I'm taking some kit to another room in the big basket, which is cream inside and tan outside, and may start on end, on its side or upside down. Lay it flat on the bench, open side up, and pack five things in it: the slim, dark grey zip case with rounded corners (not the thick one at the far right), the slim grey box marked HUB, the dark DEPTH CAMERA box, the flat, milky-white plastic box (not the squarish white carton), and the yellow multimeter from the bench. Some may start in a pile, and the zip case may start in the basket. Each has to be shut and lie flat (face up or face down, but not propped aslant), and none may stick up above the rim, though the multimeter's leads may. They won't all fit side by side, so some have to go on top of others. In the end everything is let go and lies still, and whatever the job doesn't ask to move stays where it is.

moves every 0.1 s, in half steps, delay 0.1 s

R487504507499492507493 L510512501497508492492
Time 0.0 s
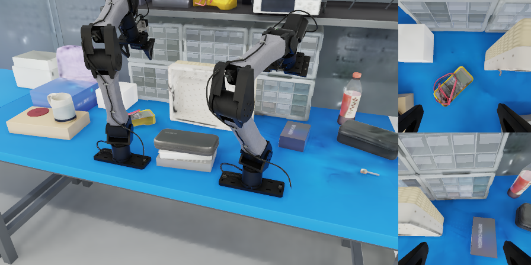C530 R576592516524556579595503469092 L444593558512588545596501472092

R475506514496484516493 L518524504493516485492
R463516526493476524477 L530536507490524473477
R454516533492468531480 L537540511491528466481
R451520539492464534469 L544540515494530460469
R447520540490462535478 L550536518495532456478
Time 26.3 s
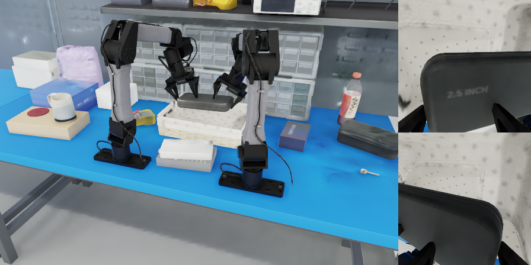C530 R525630533465592516586539468075 L490631545531595491589468469080

R483498489496494504500 L520492480491506489500
R484496490497494506500 L520492483493506487500
R483496492497494506500 L520492483493504487500
R483496492497494506500 L520492483493504487500
R483496492497494506500 L520492483493504487500
R483496492497496506500 L521492484493504487500
R483496492497494506500 L520492483493504487500
R483498492497494506500 L521492484494504489500
R483496492497494506500 L520492483493504487500
R484496493497494506500 L521492484493504487500
R483496492497494506500 L521492484494504489500
R483508497500496506500 L522498483496504487500
R483518500503496506500 L522504483498504487500
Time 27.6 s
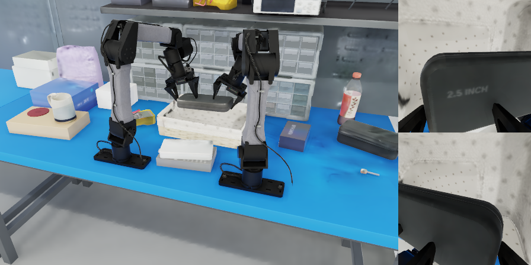C530 R524630532465592515586538468075 L490631544531595489589467469080

R482532502503496506500 L522516480500504486500
R482548504504496504500 L521526479501504484500
R482560507506496506500 L522540483501504484500
R482566513509496506500 L524544490503502483500
R483572514509496506500 L525550494504502482500
R485574516509496506500 L525554497504502482500
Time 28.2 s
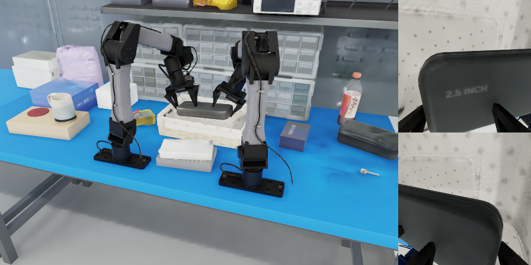C530 R524639531465592514587538467075 L490640542530595487589468469080

R483554514509496506500 L527536498504502482500
R483548511509496506500 L527534498503502483500
R485544510507496504500 L527532498501502484500
R485546507506496506500 L525538497501502484500
R483540506506496506500 L524534496500502486500
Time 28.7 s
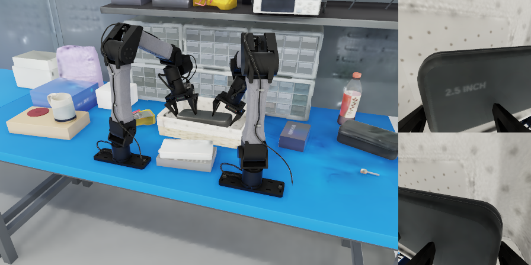C530 R524649532465592515587538467075 L489648541531594489589467468080

R484536504506496506500 L525530494500502486500
R483530503504496507500 L524524493497502486500
R484528502503496506500 L523524491497502486500
R483528500503496506500 L521522490497502486500
R484526499503496506500 L521520490497502486500
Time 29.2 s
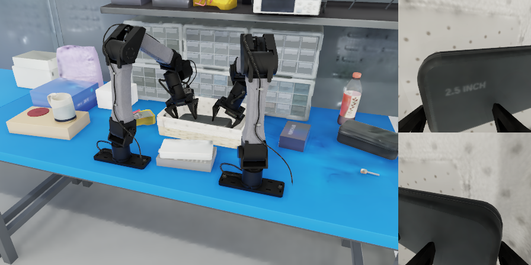C530 R524654532465593514587538467075 L489653541531594489589467468080

R483518497503496506500 L520512489496502487500
R484510496500496506500 L520506486494502489500
R484508496500496506500 L520502486494502489500
R484508496500496506500 L520502486496502487500
R484508496500496506500 L518502487496502487500
R484508496500496506500 L518502487494502489500
R484508496500496506500 L520502486494502489500
R484508496500496506500 L520502486494502489500
R484508496501496507500 L520502486496502487500
R484508496500496506500 L520502486494502489500
R484508496500496506500 L518502487494502489500
R484508496500496506500 L520502486494502489500
R484508496500496506500 L520502486496502487500
R484508496500496506500 L520502486496502487500
R484508496500496506500 L520502486494502489500
R507512484494500497500 L496510493497498500500
R529516473487502487500 L473516499499494510500
R529516473487502487500 L473516499499496510500
R528516474489502489500 L475516497499496510500
R527516473489502489500 L475516497499496510500
R527516473489502489500 L475516497499496510500
R528516474489502489500 L475516497499496510500
R528516474489502489500 L475516497499496510500
R527516476489502489500 L475516497499496510500
